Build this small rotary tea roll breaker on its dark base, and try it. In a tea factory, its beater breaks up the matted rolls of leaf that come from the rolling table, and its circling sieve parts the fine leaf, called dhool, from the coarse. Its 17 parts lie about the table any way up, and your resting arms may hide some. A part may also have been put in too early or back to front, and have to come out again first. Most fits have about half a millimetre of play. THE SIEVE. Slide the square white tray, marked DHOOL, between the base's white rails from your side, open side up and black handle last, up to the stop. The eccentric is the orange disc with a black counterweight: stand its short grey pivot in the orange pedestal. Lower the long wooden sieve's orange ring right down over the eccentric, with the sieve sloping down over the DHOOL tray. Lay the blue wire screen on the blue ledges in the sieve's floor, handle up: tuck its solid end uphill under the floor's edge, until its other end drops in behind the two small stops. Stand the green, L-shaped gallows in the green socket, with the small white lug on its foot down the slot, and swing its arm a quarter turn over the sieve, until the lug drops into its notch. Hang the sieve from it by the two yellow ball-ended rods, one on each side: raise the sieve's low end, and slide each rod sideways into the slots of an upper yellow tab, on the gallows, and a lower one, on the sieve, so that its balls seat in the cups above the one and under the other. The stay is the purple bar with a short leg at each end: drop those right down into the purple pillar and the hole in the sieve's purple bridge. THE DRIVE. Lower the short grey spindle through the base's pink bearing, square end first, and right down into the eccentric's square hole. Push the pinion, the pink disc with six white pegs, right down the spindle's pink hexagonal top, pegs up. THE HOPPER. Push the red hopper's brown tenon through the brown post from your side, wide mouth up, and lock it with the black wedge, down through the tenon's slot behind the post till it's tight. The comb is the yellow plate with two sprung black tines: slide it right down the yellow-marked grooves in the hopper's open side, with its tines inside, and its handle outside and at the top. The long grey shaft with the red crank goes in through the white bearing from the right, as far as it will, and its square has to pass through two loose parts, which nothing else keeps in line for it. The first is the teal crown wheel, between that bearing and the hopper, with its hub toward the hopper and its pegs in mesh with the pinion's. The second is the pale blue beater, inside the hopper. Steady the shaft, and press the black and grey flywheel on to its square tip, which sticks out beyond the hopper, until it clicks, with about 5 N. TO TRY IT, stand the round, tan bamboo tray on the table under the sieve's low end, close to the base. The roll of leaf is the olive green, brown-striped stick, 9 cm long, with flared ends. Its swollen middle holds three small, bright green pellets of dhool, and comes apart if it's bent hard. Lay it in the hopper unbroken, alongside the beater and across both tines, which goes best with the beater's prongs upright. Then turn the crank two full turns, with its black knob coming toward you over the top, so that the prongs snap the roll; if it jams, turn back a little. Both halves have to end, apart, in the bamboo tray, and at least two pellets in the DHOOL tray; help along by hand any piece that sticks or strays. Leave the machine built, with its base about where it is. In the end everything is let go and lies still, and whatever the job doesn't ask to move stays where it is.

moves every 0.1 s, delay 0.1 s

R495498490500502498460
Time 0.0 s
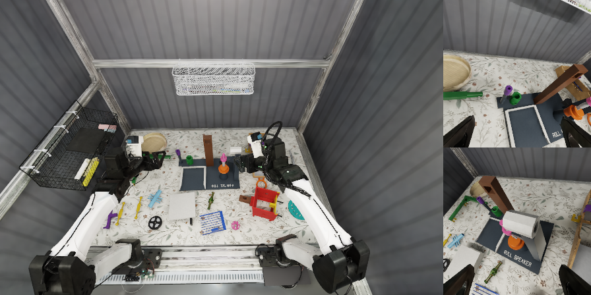C551 R522657359447556564585530544091 L427659368536539585591467476092

R490497479499503497460
R483498468499505496460
R482499462499507496479
R490503470499509496488
R492509474498511496500
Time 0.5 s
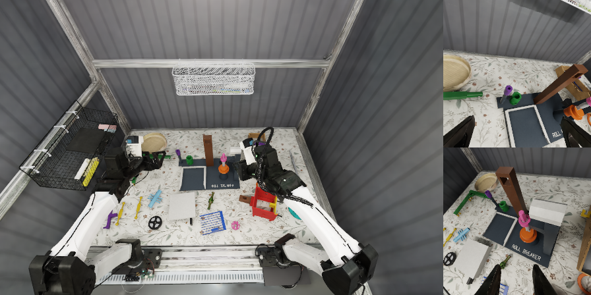C551 R513656347448558563585526545032 L427659368536539585591467476091

R491513475498512495500
R487514473498511495500
R488514473499511496500
R489515476500513496500
R488518475500513496500
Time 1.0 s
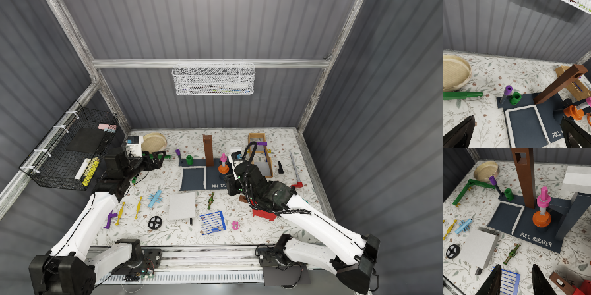C551 R505661336454562564588522541032 L427659368536539585591467476091

R486520477500513496500
R486523479500513496500
R485524480500513496500
R493517488501511497500
R492517489502511498500
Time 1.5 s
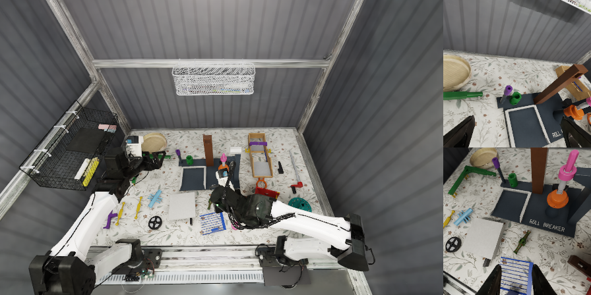C551 R494671323462566565592517536032 L427659368536539585591467476091

R490517487502511498500
R482522481502509497500
R488517487502508497500
R488513490503509499500
R485510490503509501500
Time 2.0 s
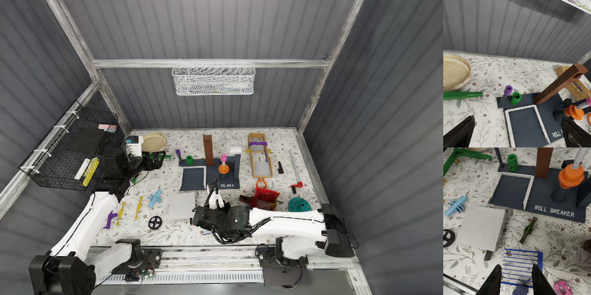C551 R488680316470569566594512530032 L427659368536539585591467476091

R478515485503508500500
R484511489503507500500
R484512491503507499500
R483513491503508500500
R477519488503508498500
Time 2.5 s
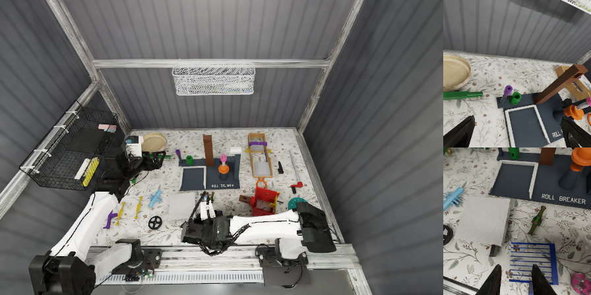C551 R480689310476570567596510525032 L427659368536539585591467476091

R485515491503506498500
R486517493504506498500
R486518495504507498500
R480522493504506497500
R485519494504505497500
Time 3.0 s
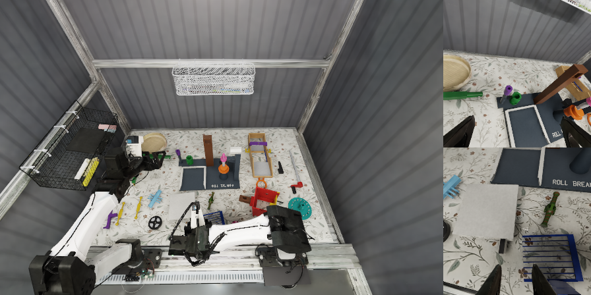C551 R472699306481571567598507520032 L427659368536539585591467476091

R490515498504505498500
R492510501504505498500
R491510502504505498500
R493510502504504497500
R497508502504503497500
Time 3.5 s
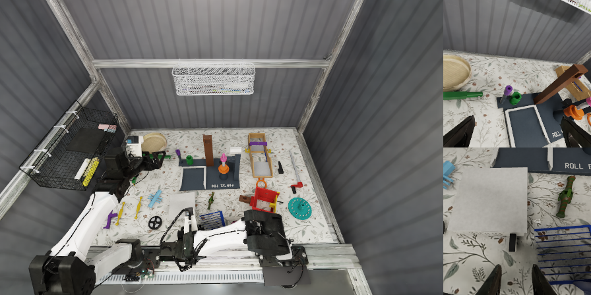C551 R467708304486572567599505515032 L427659368536539585591467476091

R498505502504502497500
R498504502504502497500
R497504502504502497500
R498505502504502496500
R499505502504502496500
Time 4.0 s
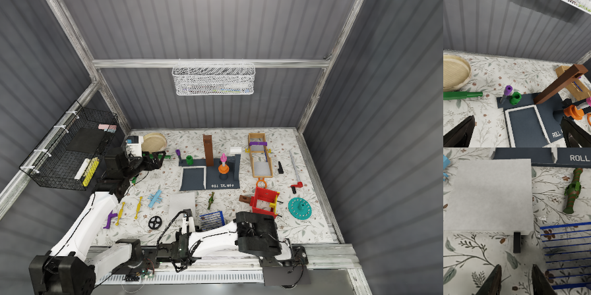C551 R464712304488573568599504513032 L427659368536539585591467476091

R501502502504501496500
R502499502504501497500
R503497502504501497500
R503497502504501497500
R503497502504501497500
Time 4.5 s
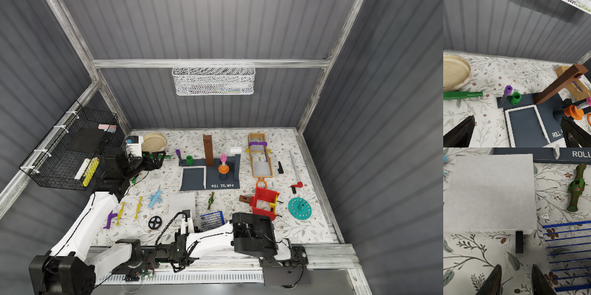C551 R464713304489573568599504512032 L427659368536539585591467476091

R503498502504500497500
R503498502504500497500
R503498501503500498500
hold
hold
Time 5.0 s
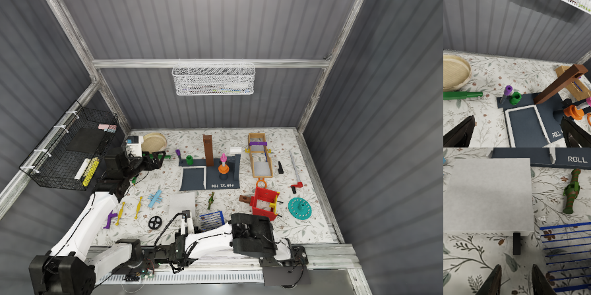C551 R465712304492571570599500511032 L427659368536539585591467476091

hold
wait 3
R498507506
R497512510501500500500
R497515513
R499516514
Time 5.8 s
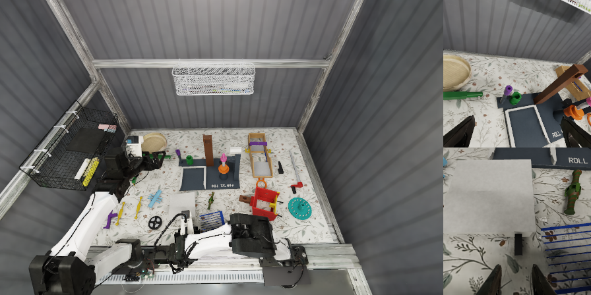C551 R464713305491570570599501511032 L427659368536539585591467476091

R501514514
R502513513
R502513511
R502513511
R503513510501498498500
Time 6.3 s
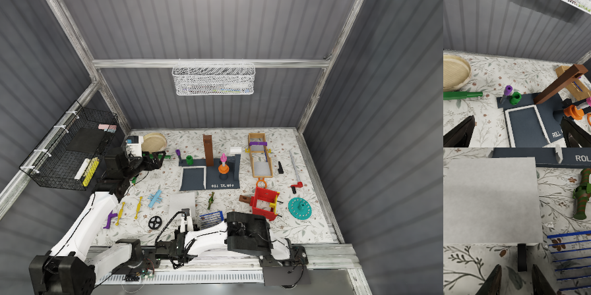C551 R463717308491570571599502511032 L427659368536539585591467476091

R503513510
R504511509
R503508507
R504506506
R504506505
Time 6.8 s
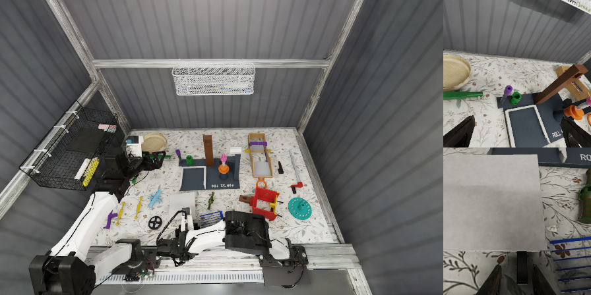C551 R462719310490570571599502512032 L427659368536539585591467476091

R505506505
R505506505
R505505504
R503503502
hold
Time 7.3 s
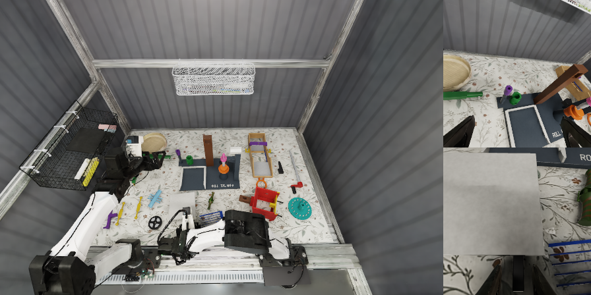C551 R463720311491570571599500513032 L427659368536539585591467476091

hold
R500500500500500500468
R500500500500501500468
R500500500500501500487
R500500499500500500492
